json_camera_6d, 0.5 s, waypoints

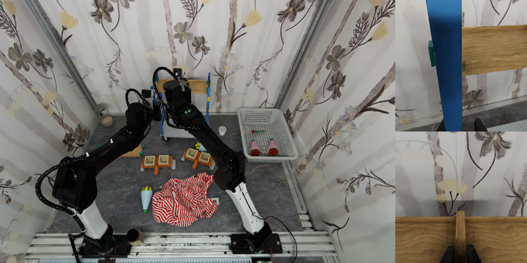R -75 -203 834, 4 -66 75, 100 3 -2, 10. L -193 -136 878, 26 -67 70, 97 20 -16, 24. Camera 891, 0 -63 -77
{"right": {"position": [-0.075, -0.203, 0.834], "rotation": [0.011, -0.748, -0.663, 0.999, 0.034, -0.023], "gripper": 0.010}, "left": {"position": [-0.193, -0.136, 0.878], "rotation": [0.032, -0.714, -0.699, 0.966, 0.201, -0.161], "gripper": 0.024}}

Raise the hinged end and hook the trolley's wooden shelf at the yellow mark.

{"right": {"position": [-0.074, -0.187, 0.853], "rotation": [0.011, -0.790, -0.613, 0.999, 0.035, -0.027], "gripper": 0.000}, "left": {"position": [-0.193, -0.136, 0.878], "rotation": [0.031, -0.713, -0.700, 0.966, 0.202, -0.164], "gripper": 0.024}}
